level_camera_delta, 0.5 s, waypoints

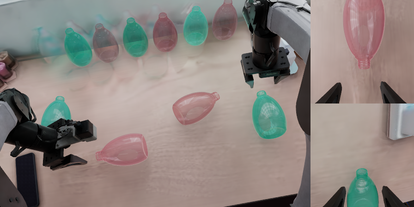R 228 629 433, 17 98 -3, 99 -17 0, 60. L -258 638 258, 50 86 8, 13 2 -99, 62. Camera 706, -9 85 52, 99 11 0

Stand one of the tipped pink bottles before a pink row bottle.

R503519495498499500500 L512518498499499498499
